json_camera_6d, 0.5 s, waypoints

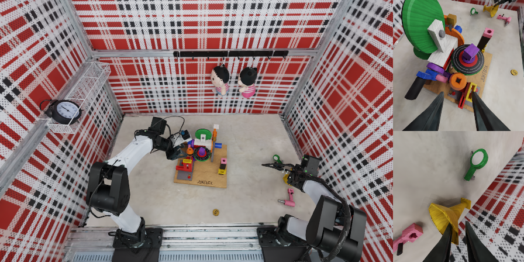R 497 220 873, 32 13 94, 44 -90 -3, 24. L -62 97 847, 69 31 66, 27 74 -62, 52. Camera 880, 0 -64 -77
{"right": {"position": [0.497, 0.220, 0.873], "rotation": [-0.840, -0.420, 0.344, 0.438, -0.899, -0.028], "gripper": 0.024}, "left": {"position": [-0.062, 0.097, 0.847], "rotation": [0.676, -0.603, -0.425, 0.267, 0.737, -0.620], "gripper": 0.052}}

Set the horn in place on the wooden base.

{"right": {"position": [0.496, 0.223, 0.875], "rotation": [-0.840, -0.418, 0.345, 0.440, -0.898, -0.017], "gripper": 0.024}, "left": {"position": [-0.062, 0.097, 0.847], "rotation": [0.675, -0.603, -0.425, 0.267, 0.737, -0.621], "gripper": 0.052}}
